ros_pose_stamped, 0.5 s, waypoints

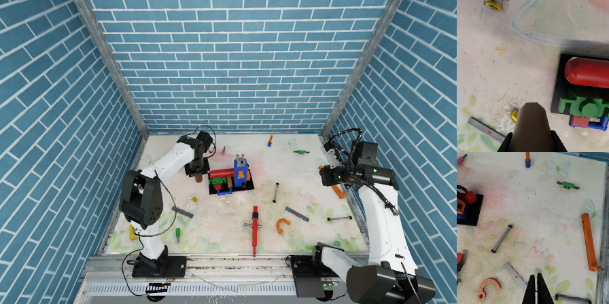R 275 -323 257, 60 14 -79, 23 -97 0, 0. L 355 179 135, 19 9 -98, 27 -96 -4, 34. Camera -123 35 861, 64 0 -77, 0 -100 -1
right_pose: {position: {x: 0.2753, y: -0.3227, z: 0.2568}, orientation: {x: -0.940, y: -0.110, z: -0.322, w: 0.036}}
right_gripper: {position: 0.0000}
left_pose: {position: {x: 0.3551, y: 0.1795, z: 0.1351}, orientation: {x: -0.986, y: -0.131, z: -0.100, w: 0.034}}
left_gripper: {position: 0.0336}

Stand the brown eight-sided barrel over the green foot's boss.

right_pose: {position: {x: 0.2755, y: -0.3227, z: 0.2568}, orientation: {x: -0.940, y: -0.110, z: -0.322, w: 0.036}}
left_pose: {position: {x: 0.3701, y: 0.1115, z: 0.1383}, orientation: {x: -0.987, y: -0.090, z: -0.136, w: 0.006}}
left_gripper: {position: 0.0000}
